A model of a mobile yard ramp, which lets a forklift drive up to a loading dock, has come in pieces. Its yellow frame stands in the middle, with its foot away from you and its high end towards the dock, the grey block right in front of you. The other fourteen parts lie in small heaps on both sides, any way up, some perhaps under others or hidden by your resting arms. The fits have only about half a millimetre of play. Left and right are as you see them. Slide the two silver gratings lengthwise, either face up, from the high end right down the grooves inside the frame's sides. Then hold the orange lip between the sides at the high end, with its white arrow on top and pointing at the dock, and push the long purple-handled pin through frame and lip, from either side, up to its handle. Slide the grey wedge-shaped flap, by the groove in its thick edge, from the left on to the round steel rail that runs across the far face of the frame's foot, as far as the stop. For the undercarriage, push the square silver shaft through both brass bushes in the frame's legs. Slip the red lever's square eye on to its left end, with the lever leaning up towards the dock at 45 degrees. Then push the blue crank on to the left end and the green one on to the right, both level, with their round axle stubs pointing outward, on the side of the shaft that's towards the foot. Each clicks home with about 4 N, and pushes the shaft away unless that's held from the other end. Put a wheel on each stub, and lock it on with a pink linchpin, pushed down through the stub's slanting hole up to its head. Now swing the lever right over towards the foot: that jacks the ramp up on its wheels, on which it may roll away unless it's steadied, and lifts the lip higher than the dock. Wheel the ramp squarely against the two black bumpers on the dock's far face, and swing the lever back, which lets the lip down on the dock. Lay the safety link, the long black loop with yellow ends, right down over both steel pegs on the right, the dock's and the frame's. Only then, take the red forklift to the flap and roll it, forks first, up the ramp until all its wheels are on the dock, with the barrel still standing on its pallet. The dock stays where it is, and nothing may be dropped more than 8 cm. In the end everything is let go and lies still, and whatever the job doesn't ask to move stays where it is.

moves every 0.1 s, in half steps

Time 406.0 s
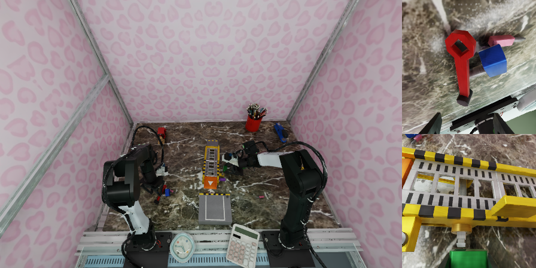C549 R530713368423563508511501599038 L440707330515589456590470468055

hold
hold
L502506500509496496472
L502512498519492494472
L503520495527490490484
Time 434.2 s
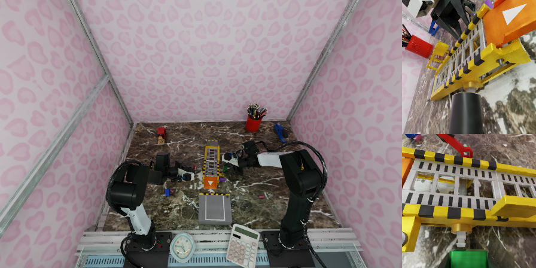C549 R530713368423563508511501599038 L487705363587539530493570429012

L511504485500508492490
L511506483500508492490
L511506483500508492490
L509504486501508494490
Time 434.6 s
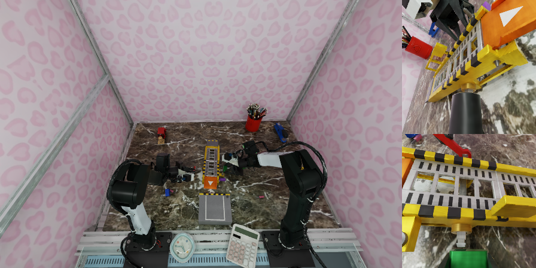C549 R530713368423563508511501599038 L487705362588538529493570429012

L506500490501506496490
L503496497
hold
hold
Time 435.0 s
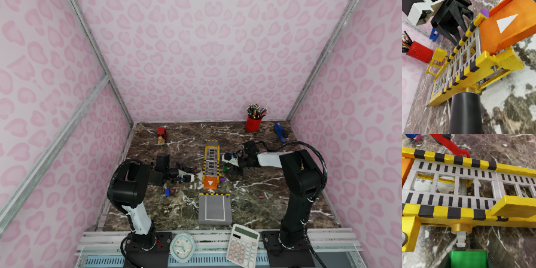C549 R530713368423563508511501599038 L488705361589536527493571430012

hold
hold
L502500500
L502498500
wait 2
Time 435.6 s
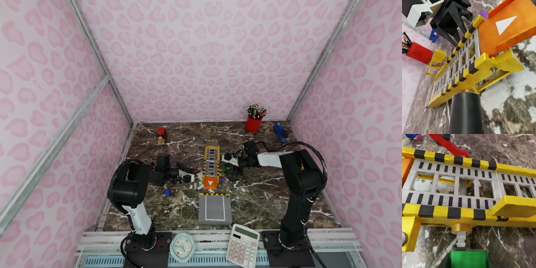C549 R530713368423563508511501599038 L489705361590536527493571430012

hold
hold
hold
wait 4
L501498504
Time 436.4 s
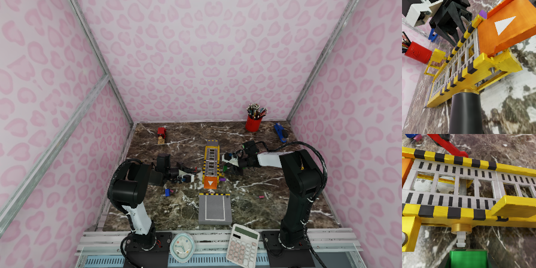C549 R530713368423563508511501599038 L489705361590536526493570429012

L501496504
L501496504
L499496504
L499498504
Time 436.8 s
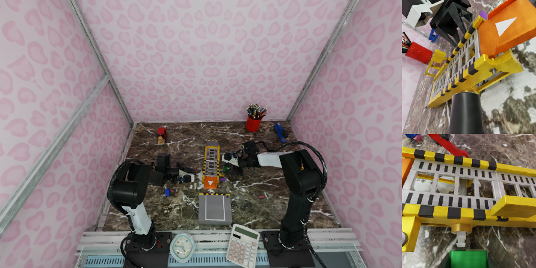C549 R530713368423563508511501599038 L489705361589536527493570429012

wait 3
L499500504
L499498504
L501498504
R498500500 L503498503
R496500501 L505498503
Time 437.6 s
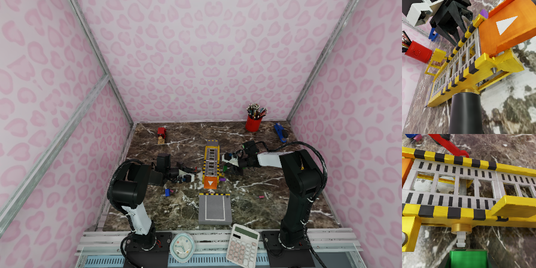C549 R530713368423563508511501599038 L489705361589536527493570429012

R494500499 L507498503
R492500500 L507498503
R490500500 L507498505
R488500501 L507498505
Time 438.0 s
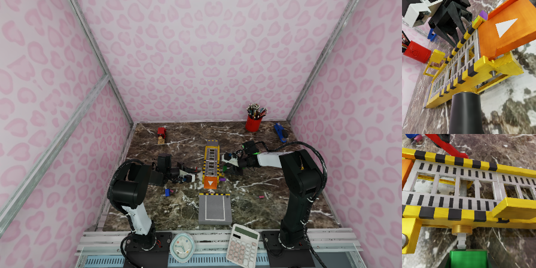C549 R529713367423563507511501599038 L489705361589537527493569428012

R488500503 L507496505
R488500503 L509496504
R486500503 L511496502
R484500503 L513496501505502497490
